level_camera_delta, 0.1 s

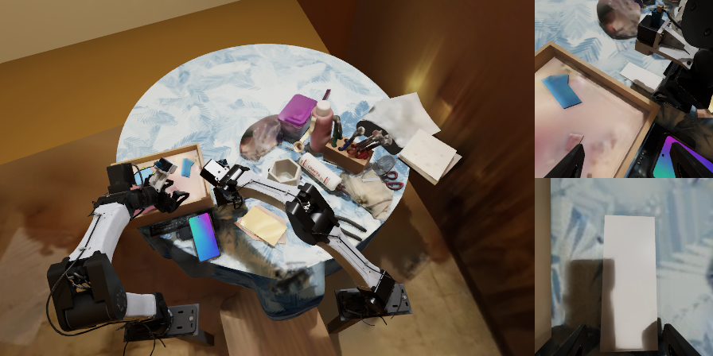R -148 918 515, -13 92 36, 95 1 31, 66. L -300 794 471, 51 63 58, 77 -4 -63, 74. Camera 942, -2 84 54, 100 2 0

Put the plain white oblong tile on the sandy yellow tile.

R503509501500501497501 L500500500500500500499
